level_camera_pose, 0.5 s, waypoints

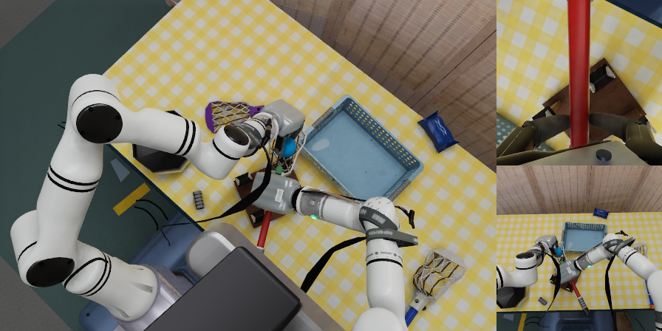R 56 939 126, 11 98 -14, -96 14 25, 17, tips -10 80 127, -9 122 133, -15 89 80, -33 88 75, -52 93 72. L 89 888 259, 4 90 -44, 56 35 75, 40, tips -7 70 130, -5 133 138, 5 90 80, 22 91 75, 41 97 72. Camera 1110, 0 97 23, 100 0 0
R514735281511598486404514525017t500500500i500500500m500500500r500500500l500500500 L522722315504590456556535575040t500500500i500500500m500500500r500500500l500500500

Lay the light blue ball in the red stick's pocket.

R514735281511598486405515527000 L522729315503590456556535575000
